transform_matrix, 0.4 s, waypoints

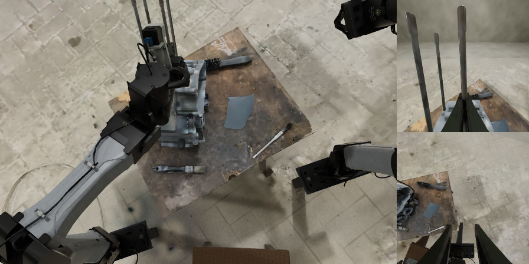R 277 -376 314, 49 2 -87, 1 -100 -1, 40. L 368 -3 295, 89 -39 -26, -38 -92 7, 7. Camera -3 -3 843, 28 1 -96, -31 -94 -10
right matrix: 0.869 0.012 0.495 0.277 0.005 -1.000 0.015 -0.376 0.495 -0.011 -0.869 0.314; gripper: 0.040
left matrix: 0.269 -0.380 0.885 0.368 -0.036 -0.922 -0.385 -0.003 0.963 0.072 -0.261 0.295; gripper: 0.007

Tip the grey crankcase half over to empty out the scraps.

left matrix: 0.205 -0.352 0.913 0.360 -0.188 -0.930 -0.317 -0.027 0.961 -0.107 -0.257 0.266; gripper: 0.000
